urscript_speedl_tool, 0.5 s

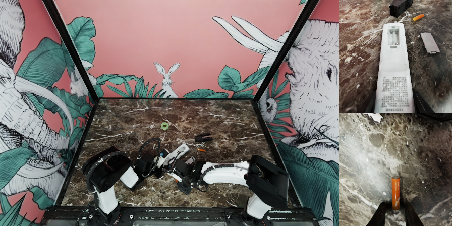R 68 889 264, -19 97 12, 54 0 84, 26. L -19 887 380, 65 54 54, 64 1 -77, 48. Camera 903, 0 77 63, 100 0 0

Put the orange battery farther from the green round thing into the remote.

speedl(in_tool([0.003, -0.001, -0.001, 0.00, -0.01, 0.00]), a=5) # right
rq_move(255) # right
speedl(in_tool([0.000, 0.000, 0.000, 0.00, 0.00, 0.00]), a=5) # left
rq_move(243) # left
